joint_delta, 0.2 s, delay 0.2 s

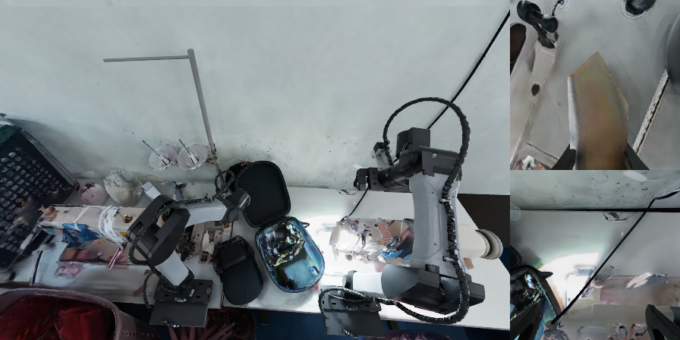R joints -13 77 97 -85 -6 -11, 271 -331 307, 43 1 -90, -1 -100 -1, 93. L joints -34 94 46 -29 -28 -53, 287 187 29, 42 28 -87, 40 -91 -11, 34. Camera -130 22 830, 65 4 -76, 4 -100 -1

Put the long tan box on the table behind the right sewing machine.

L493500497501499504534
